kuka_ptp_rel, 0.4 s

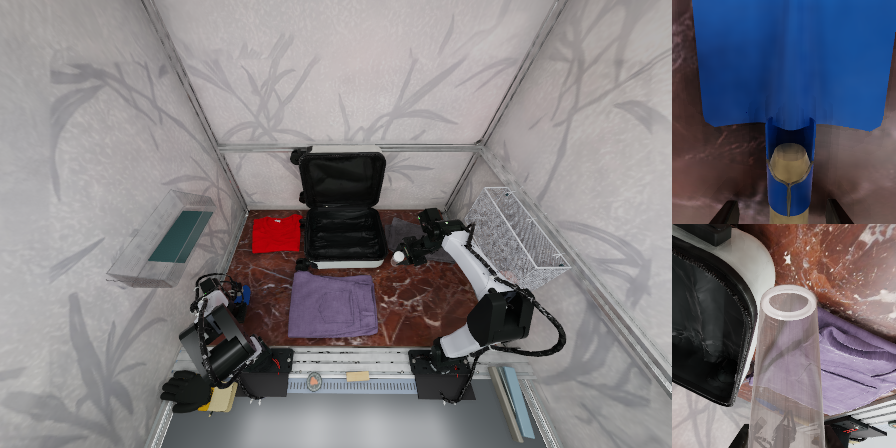R joints 8 90 82 -69 -30 78, 303 -177 196, 11 52 -85, -90 -31 -31, 34. L joints 43 75 32 -40 -2 37, 141 441 15, 6 9 -99, 10 -99 -8, 44. Camera -113 46 892, 64 1 -77, 1 -100 -1

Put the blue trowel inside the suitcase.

R: PTP_REL {A1 3.54, A2 2.58, A3 4.28, A4 3.16, A5 6.07, A6 -9.25}
R: GRIP(26.7)
L: PTP_REL {A1 0.09, A2 0.11, A3 0.13, A4 -0.31, A5 0.17, A6 -0.12}
L: GRIP(16.4)
